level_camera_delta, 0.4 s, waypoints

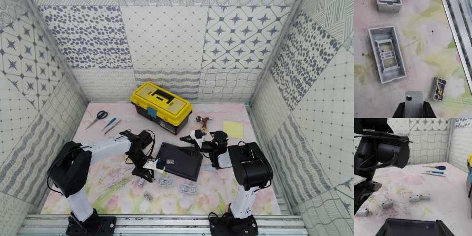R 24 729 433, -99 1 15, 16 2 99, 48. L -124 814 295, 41 80 -43, -31 -32 -90, 20. Camera 886, 0 77 63, 100 0 0

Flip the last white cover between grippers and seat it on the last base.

R500500500500500500499 L477506468516527517488
